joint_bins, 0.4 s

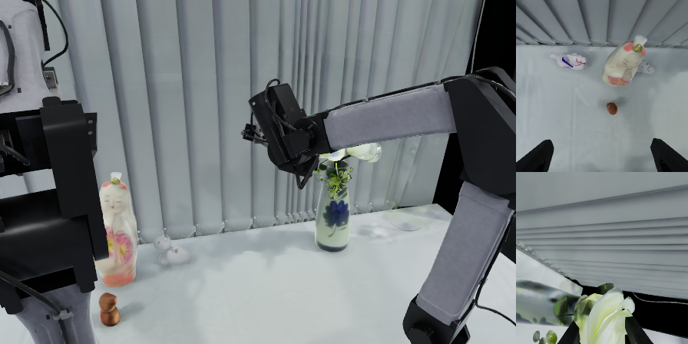R joints 29 82 60 -13 60 -51, 386 -177 253, 77 -56 -30, 17 -27 95, 34. L joints 12 77 98 -83 7 10, 281 271 312, 47 -1 -88, 0 -100 1, 92. Camera -334 133 560, 87 -24 -43, -27 -96 0

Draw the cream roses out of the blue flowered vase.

128 128 128 128 128 128 0 97 97 71 172 130 112 255
